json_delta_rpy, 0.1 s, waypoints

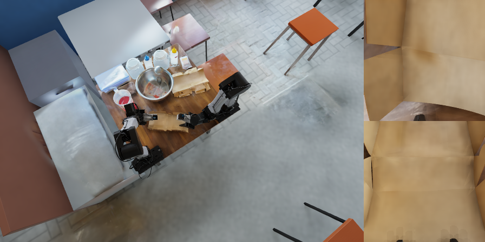R 84 -1 16, 47 63 -63, 80 -60 -1, 41. L 262 175 17, 29 -45 -84, -73 47 -50, 0. Camera -205 188 1128, 25 -17 -95, -55 -84 0

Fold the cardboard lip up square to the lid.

{"right": {"position": {"x": -2.0, "y": -5.2, "z": -6.7}, "rotation": {"roll": -2.2, "pitch": 0.2, "yaw": 0.6}}, "left": {"position": {"x": -7.0, "y": -11.5, "z": 0.5}, "rotation": {"roll": 0.1, "pitch": 0.2, "yaw": -0.1}}}
